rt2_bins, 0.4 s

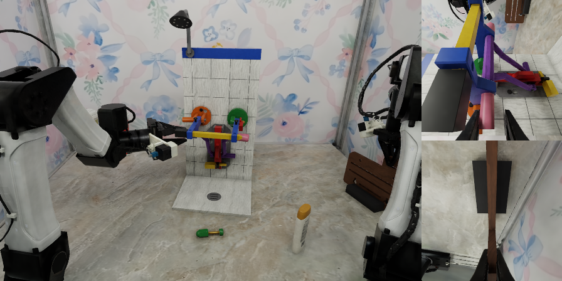R 303 -492 151, -9 -3 -100, 29 -96 0, 8. L 370 82 203, 36 -93 -2, -2 1 -100, 27. Camera -317 18 484, 92 -2 -40, -2 -100 1

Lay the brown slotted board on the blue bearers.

0 128 128 128 128 128 128 255 128 128 128 127 128 127 181
